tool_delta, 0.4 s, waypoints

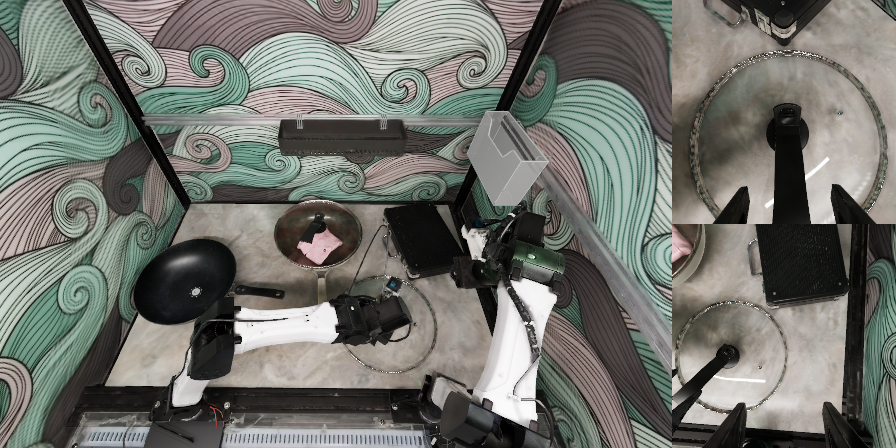R 298 584 354, -3 87 49, 100 0 7, 54. L 115 745 318, 35 79 50, 81 0 -58, 55. Camera 880, -1 76 65, 100 1 0

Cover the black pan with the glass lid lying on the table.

R500500500500500500501 L477505565499502503499
